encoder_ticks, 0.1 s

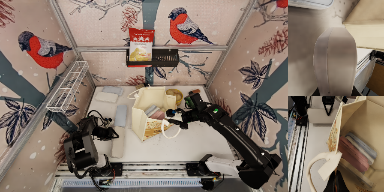R joints 33 69 77 -63 -31 -49, 191 -81 276, 11 70 -70, 99 -3 13, 4. L joints 21 81 43 -67 40 26, 184 258 80, 2 -67 -74, 0 -74 67, 27. Camera -124 58 887, 64 1 -77, 0 -100 -1
2420,2828,2919,1328,1691,1496,4,2288,2972,2539,1282,2507,2348,27

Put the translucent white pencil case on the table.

2420,2828,2919,1328,1691,1496,0,2296,2987,2509,1304,2530,2367,20
